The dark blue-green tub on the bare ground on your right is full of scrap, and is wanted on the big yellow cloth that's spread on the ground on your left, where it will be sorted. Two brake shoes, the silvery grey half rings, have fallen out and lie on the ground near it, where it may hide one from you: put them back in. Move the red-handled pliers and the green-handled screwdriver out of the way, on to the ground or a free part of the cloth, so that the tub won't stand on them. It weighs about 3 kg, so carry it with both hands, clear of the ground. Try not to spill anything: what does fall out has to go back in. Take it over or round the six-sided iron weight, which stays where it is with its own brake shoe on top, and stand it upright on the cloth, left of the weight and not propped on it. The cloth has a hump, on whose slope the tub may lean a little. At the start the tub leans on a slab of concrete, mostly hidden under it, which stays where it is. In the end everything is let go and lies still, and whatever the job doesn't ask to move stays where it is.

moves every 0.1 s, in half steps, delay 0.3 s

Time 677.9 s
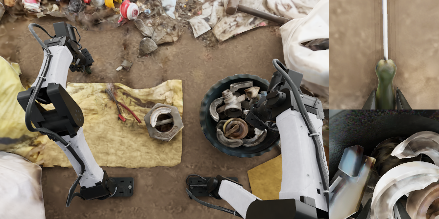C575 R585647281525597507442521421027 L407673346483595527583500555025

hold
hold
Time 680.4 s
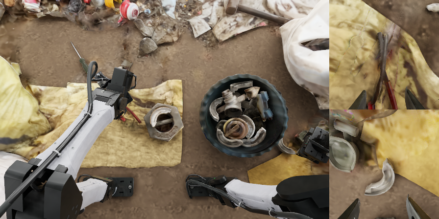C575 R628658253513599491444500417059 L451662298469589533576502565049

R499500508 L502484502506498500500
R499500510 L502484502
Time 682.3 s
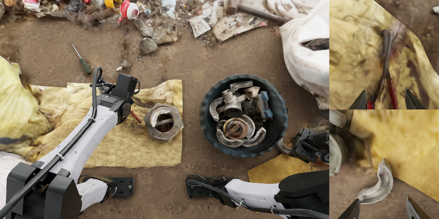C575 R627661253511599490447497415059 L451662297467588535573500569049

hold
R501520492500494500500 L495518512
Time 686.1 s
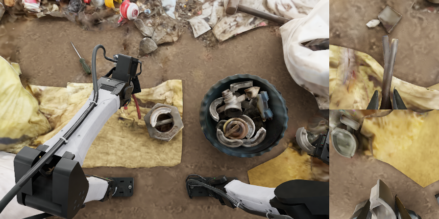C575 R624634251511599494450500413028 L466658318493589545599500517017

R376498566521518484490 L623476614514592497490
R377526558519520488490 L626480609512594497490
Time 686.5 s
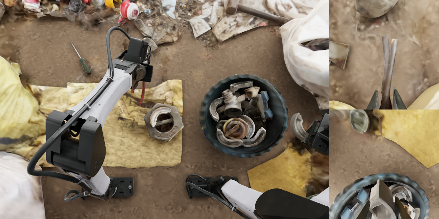C575 R605627263518598502452511413028 L481662336513589543596499474017

R442564527513524487490 L587520565515572493490
R477564508511524489490 L561524539517548493490
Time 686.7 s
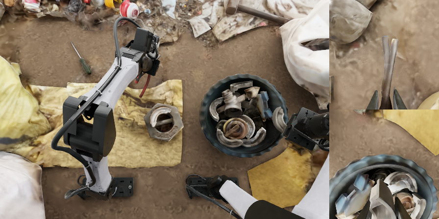C575 R594632268519598505452514413028 L489665345523590538588497453017

R502546498507520491490 L539510519514528495490
R506530497505512492490 L531494519515516493490
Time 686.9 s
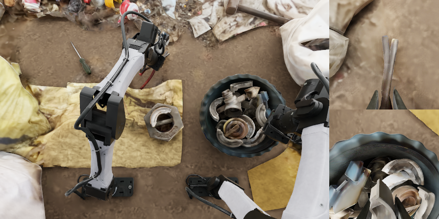C575 R586640272521598507450516415028 L495671351531589532577496436017

R506506502507506493490 L525494510508510495490
R506494502507504493490 L522494504504508496490
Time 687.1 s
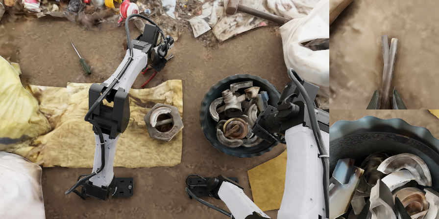C575 R586647271522597506445517418028 L497674353534588532572497431017

R506486504507504493490 L518494499502506498490
R506484504507502493490 L518494501502506498490
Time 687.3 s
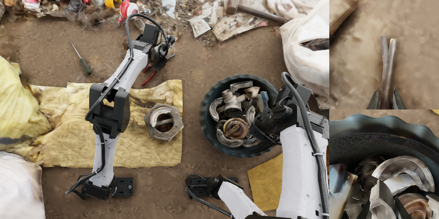C575 R586649271522597505444517419028 L498674354536587534571498429017

R506484504507502493490 L518494501502506498490
R506484504507502493490 L518494501502506496490
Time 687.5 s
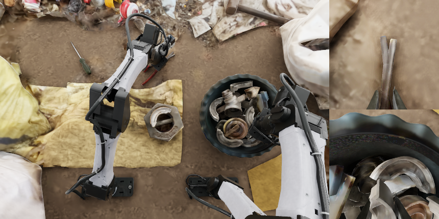C575 R586649271522597505444517419028 L498674354536587534571498429017

R504486502505502492490 L518492501502506496490
R502490502502502494490 L516492501
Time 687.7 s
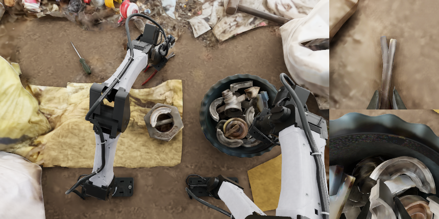C575 R586649271523597506444518419028 L498674354536587534570499429017

R502496502 L514492501
L510492501
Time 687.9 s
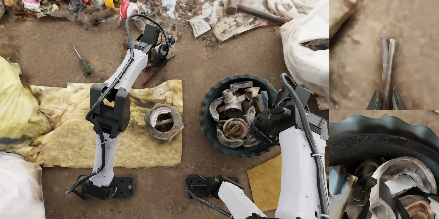C575 R587648271525597507444520420028 L498674354536587533570499428017

L506494500
L502494500
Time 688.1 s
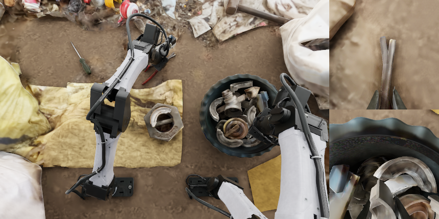C575 R587648271526596507444521420028 L499674354537587533569498427017

L498494502
L498494502
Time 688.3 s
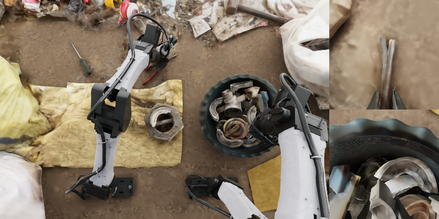C575 R587647271526596507444521420028 L500674354538586533568498427017

L498494502
L498494502
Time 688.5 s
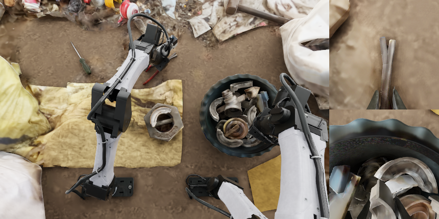C575 R587647271526596507444521420028 L500674354538586533568498427017

L498494502
L498494502
L498494502
L498494502
L498494502
L498494502
L498496502
L498496502
L498496502
R500498500502500500519 L498496502502498500534
R500500500502500500519 L498496502502498500534
R500500500500500502516 L498496502502498500524
hold
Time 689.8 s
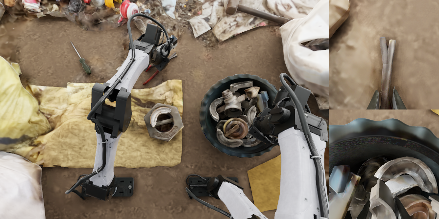C575 R587647271526596507444521420029 L500674354538586533568498427025

hold
L496498498
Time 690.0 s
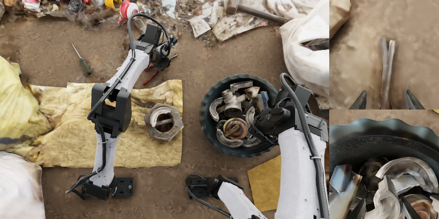C575 R587647272527596508444522420045 L500674354538586533568498427049

R488470495498496502500 L485474487
R481440492498494500500 L472448474
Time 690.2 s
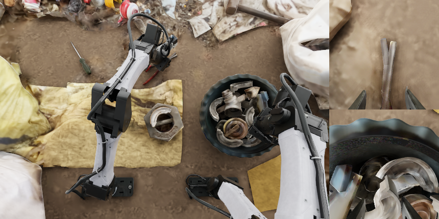C575 R587647272527596508444522420045 L500674354538586534568498427049

R494424498502466494500 L486420449498494498500
R512424501505442486500 L506406426495490492500
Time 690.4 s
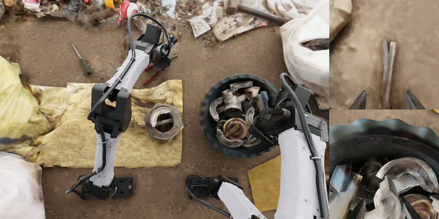C575 R586647270526596506444520420045 L500674354538586533568498427049

R529444490499420484500 L532416408491486487500
R542460483495410482500 L557436396489484485500
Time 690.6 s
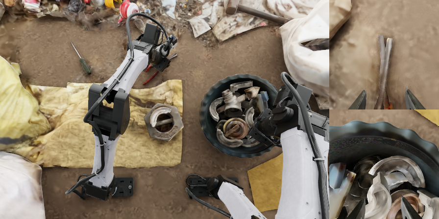C575 R585642270525597507447520418045 L499668350538586534569498427049

R548472482495402482509 L575454390487482485500
R547480484496396480509 L575464390485480485500
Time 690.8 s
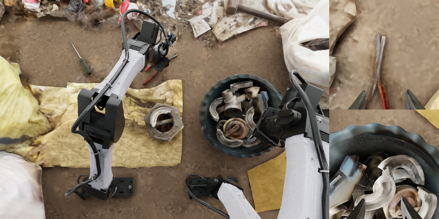C575 R586637268527595512462522410045 L499658344540585535571496430049

R544492482495392482500 L567464395487476485500
R538502483495390482500 L562462401489474485500
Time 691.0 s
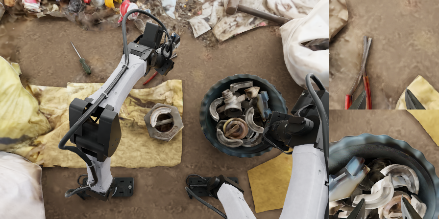C575 R591634266529594518481524405050 L507653334543583534572491431049

R535510487499388484500 L560462403489474487500
R533512491503388482500 L562466403489472487500
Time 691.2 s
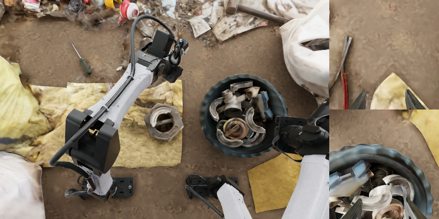C575 R597632264530592524503524403053 L514648325547582534573486434049

R528526496507386485500 L562478403489472487500
R526538500511386485500 L562490401491470487500
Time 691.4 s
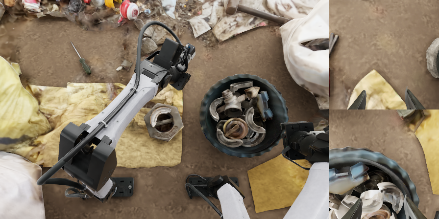C575 R601632261528591530526523406053 L521644316549580534575481437049

R513550507515386487500 L544524423491472489500
R503554512521388486500 L527554446493472493500
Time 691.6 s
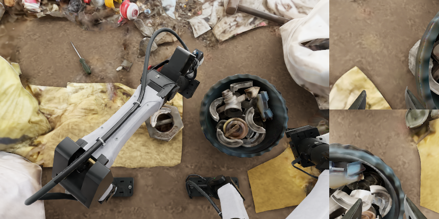C575 R605633258523590536548522415053 L528639306552578535576476440049

R495536518519416490500 L502558476492478501500
R491518517517446491500 L486546497493482507500
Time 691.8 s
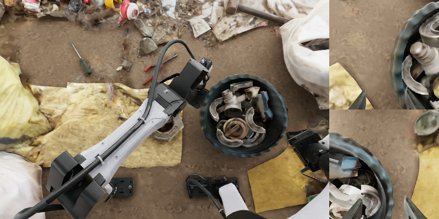C575 R608637256514590542568522430053 L535638297556575536576471442049

R491502515512470495500 L487524507498488506500
R493502509510484499500 L489520507500492506500
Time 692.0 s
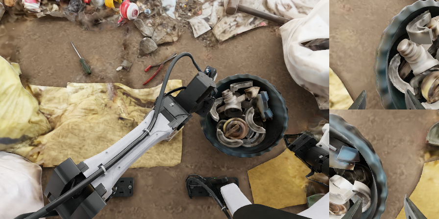C575 R609641256505588547583523448053 L536642294555575537579468447049

R493504507508492501500 L490520505500494506500
R496504506508494503500 L492520505500496506500
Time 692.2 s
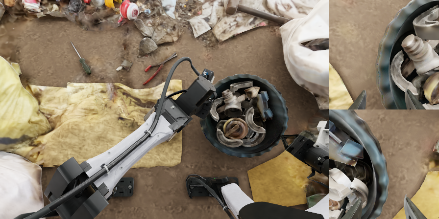C575 R609641258503587550588521457053 L536642294555575538580467450049

R496506504506496504500 L492520503500496506500
R498504504 L496516502
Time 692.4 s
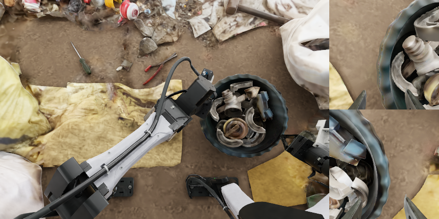C575 R608641258503586551589521459053 L536642294554575538580467450049

R498504502 L496514502
L500512500
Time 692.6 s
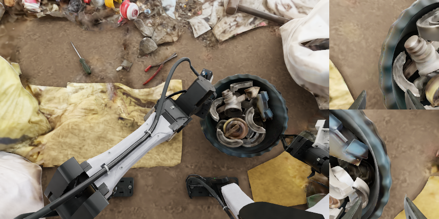C575 R608641258502585552589522461053 L535643295553575539581468451049

L500512498
L500512498
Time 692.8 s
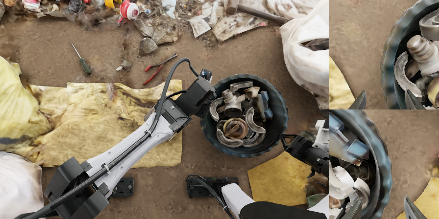C575 R608641258501585553589523462053 L535643295552575540582469452049

L502510498
L502508498
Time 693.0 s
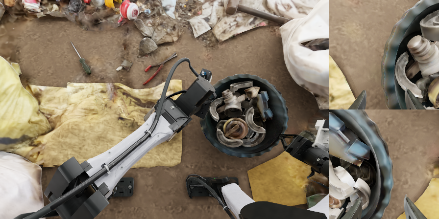C575 R608641258500585553589524462053 L535643295552575540582469452049

L502504500
hold
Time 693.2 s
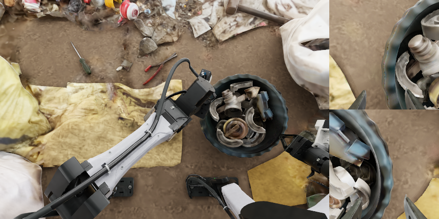C575 R608642258500585553589524462053 L535644295552576540582469452049

hold
hold
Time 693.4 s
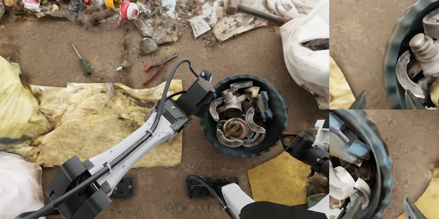C575 R608642258500585553589524462053 L535645295551576539582469452049

hold
R503520510 L514512505
R505538518 L525528510502500500500
R500552528500502504500 L533540517
R493554536500500506500 L534540523
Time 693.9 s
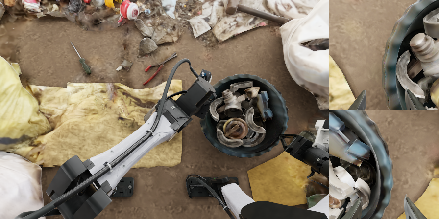C575 R608642259501584554590523462053 L535645295551576540582469452049

R493542532 L528526524
R492534525 L528506526
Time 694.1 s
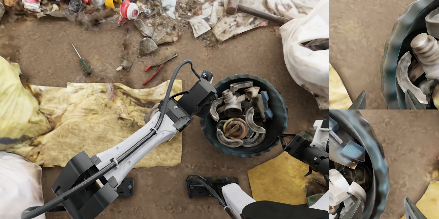C575 R610647260502584554589523462053 L538650296551577539582470451049

R495518516 L518490522506498498500
R495508510 L514482519506498498500
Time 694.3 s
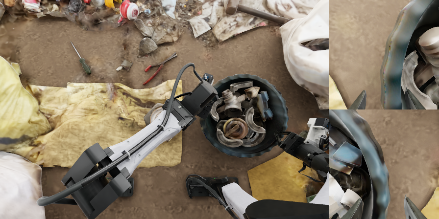C575 R609651263500584554589524462053 L540656296550578538582470452049

R498502506 L511478517506498497500
R498500506 L511476515506500497500
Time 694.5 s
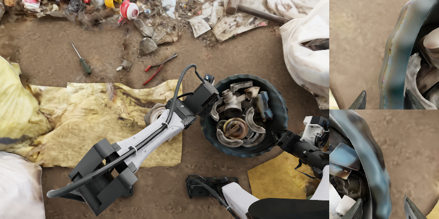C575 R609653264500584555589525462053 L541657297550578538582470452049

R498500506 L509478513504500496500
R498500506 L509478513504500496500
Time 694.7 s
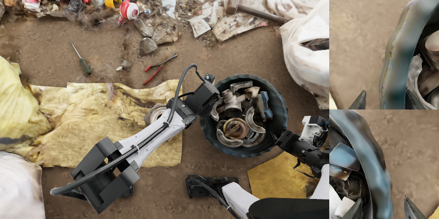C575 R609653264500584554589525461053 L541657298550578538583471452049

R500500504 L507480511
L503488506
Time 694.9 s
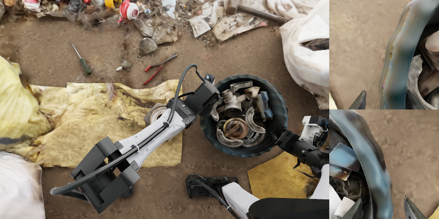C575 R609653264499584554589525462053 L541657298550578538583471452049

L500496504
hold
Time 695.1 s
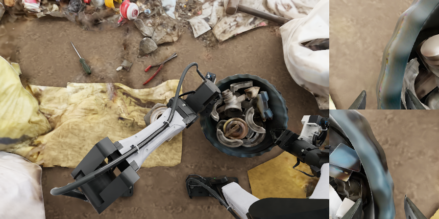C575 R608653265499584554589525462053 L542655299551576539582470452049

hold
hold
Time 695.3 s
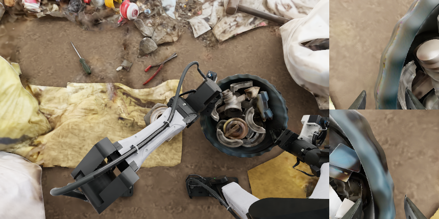C575 R608653265500584554589525461053 L542654299551576540582470451049

R500498500500500500460 L500500500500500500460
R500498500500500500460 L500500500500500500460
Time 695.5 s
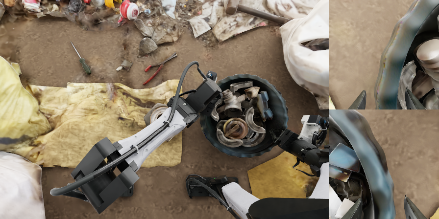C575 R608653265500585553589525461053 L542654299551576540582470452049

R502498502500500500468 L498502500502500500471
R504500498500500498473 L496502502502498502474
